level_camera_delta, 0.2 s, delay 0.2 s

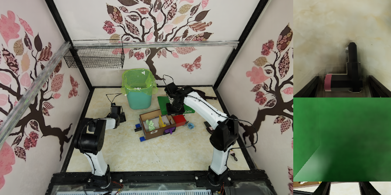R 154 718 467, -8 99 15, 99 7 9, 46. L -238 873 537, -16 76 63, 97 1 24, 82. Camera 889, -1 76 64, 100 1 0

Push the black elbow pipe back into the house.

R459478440512481498454 L500500500
